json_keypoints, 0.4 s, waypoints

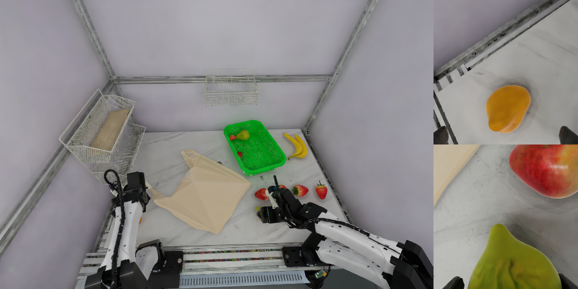R 165 -161 50, 34 34 -88, 17 -94 -30, 74. L 181 436 123, 18 56 -81, 83 -52 -18, 92. Camera -123 75 860, 66 -2 -75, -3 -100 0
{"right": {"points": [123.5, -201.5, 155.4, 156.8, -116.6, 64.3, 172.4, -205.1, 36.2]}, "left": {"points": [159.5, 369.1, 220.3, 227.6, 407.2, 113.4, 134.4, 465.4, 133.1]}}

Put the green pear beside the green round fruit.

{"right": {"points": [121.4, -200.2, 145.6, 147.1, -110.5, 52.7, 166.0, -212.9, 22.4]}, "left": {"points": [158.7, 369.3, 220.8, 227.0, 406.3, 113.5, 133.6, 465.5, 133.2]}}
